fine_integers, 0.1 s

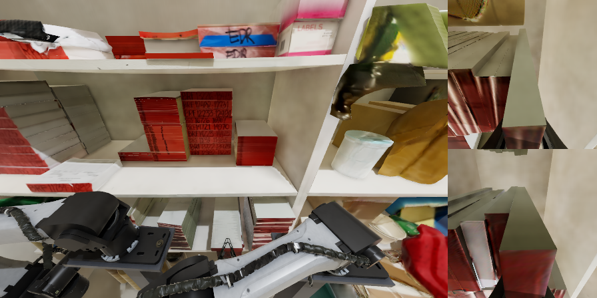R 90 -15 236, 100 1 0, 0 0 100, 24. L 130 436 285, 100 -6 0, 0 0 100, 35. Camera -138 -12 763, 87 4 -49, 5 -100 0
9008,-1548,23566,12039,12150,12107,2439,13019,43553,28460,12373,11666,11629,3545

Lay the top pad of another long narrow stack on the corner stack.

8737,-1340,27646,11152,12644,11560,0,13019,43553,28460,12373,11666,11629,3440
